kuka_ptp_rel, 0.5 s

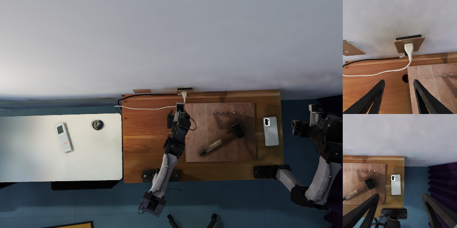R joints -13 76 99 -85 -4 -12, 272 -354 309, 45 -1 -89, 0 -100 1, 92. L joints -25 72 51 -25 -14 -13, 343 202 169, 71 -6 -70, -10 -100 -2, 61. Camera 271 238 1450, 5 0 -100, -4 -100 0

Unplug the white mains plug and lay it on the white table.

L: PTP_REL {A1 -2.74, A2 5.25, A3 -2.49, A4 10.81, A5 -3.32, A6 -0.17}
L: GRIP(57.5)
